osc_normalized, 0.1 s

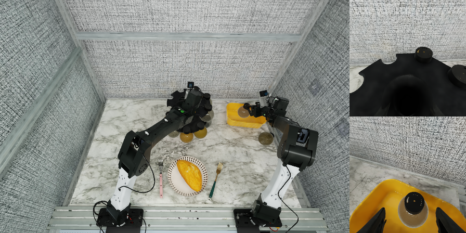R 570 -403 149, 86 30 -41, 33 -94 1, 68. L 518 -11 252, 92 -7 -39, -7 -100 0, 38. Camera -126 66 888, 63 0 -77, 0 -100 0

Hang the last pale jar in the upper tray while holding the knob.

[0.016, -0.005, -0.009, 0.000, 0.000, 0.000, -0.46, -0.001, -0.003, 0.000, 0.000, 0.000, 0.010, 0.32]
